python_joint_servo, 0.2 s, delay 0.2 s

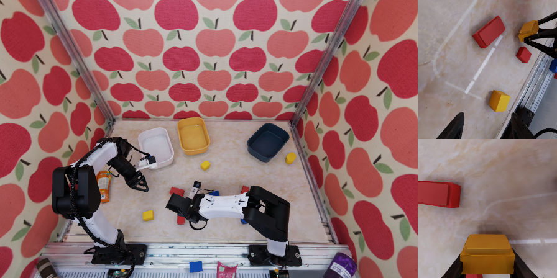R joints 71 106 63 -29 18 78, 178 41 34, 39 16 -91, -14 -96 -23, 47. L joints 4 101 72 -80 29 58, 247 238 108, -27 -50 -82, -68 -50 53, 55. Camera -115 -41 894, 63 0 -78, 0 -100 1
right.servo_j([1.236, 1.847, 1.099, -0.511, 0.322, 1.367])
right.gripper.move(0.047)
left.servo_j([0.068, 1.770, 1.260, -1.396, 0.509, 1.006])
left.gripper.move(0.055)

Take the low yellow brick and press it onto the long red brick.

right.servo_j([1.216, 1.691, 0.853, -0.081, 0.250, 1.010])
right.gripper.move(0.037)
left.servo_j([0.019, 1.740, 1.290, -1.472, 0.536, 0.681])
left.gripper.move(0.056)
